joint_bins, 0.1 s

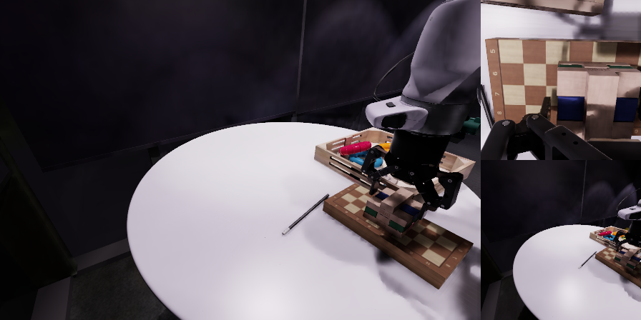R joints 25 0 -8 -145 -4 145 -75, 438 130 68, 0 -1 -100, -99 -11 0, 88. Camera 257 557 387, 78 -38 -49, -46 -89 -4

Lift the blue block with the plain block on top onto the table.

128 128 128 128 128 128 128 255
